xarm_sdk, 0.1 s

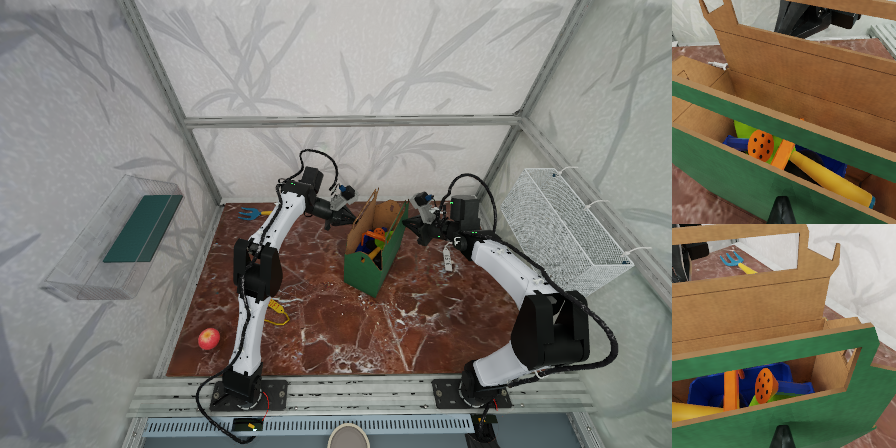R 423 -155 229, 59 69 -43, 76 -65 0, 0. L 435 2 226, -9 -90 -42, -100 8 2, 0. Camera -133 63 882, 65 0 -76, -1 -100 -1
right.set_servo_cartesian([423.1, -155.2, 229.1, -179.5, -64.6, 48.9])
right.set_gripper_position(0)
left.set_servo_cartesian([434.9, 1.6, 226.3, 176.8, -64.9, -92.0])
left.set_gripper_position(0)

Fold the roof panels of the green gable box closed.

right.set_servo_cartesian([432.9, -143.0, 229.0, -180.1, -64.8, 48.9])
left.set_servo_cartesian([430.1, -14.2, 229.8, 179.1, -65.0, -93.8])
